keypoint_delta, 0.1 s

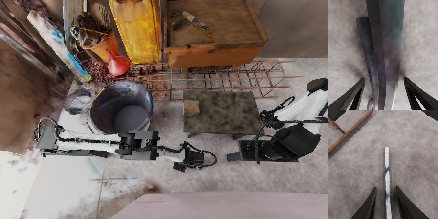R 691 858 342, 48 78 40, 64 0 -77, 41. L 92 858 66, 6 100 -3, -33 0 -94, 80. Camera 872, -1 90 43, 100 1 0

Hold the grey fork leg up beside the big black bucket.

R498502498500505493495504500 L500500500501500504499500496
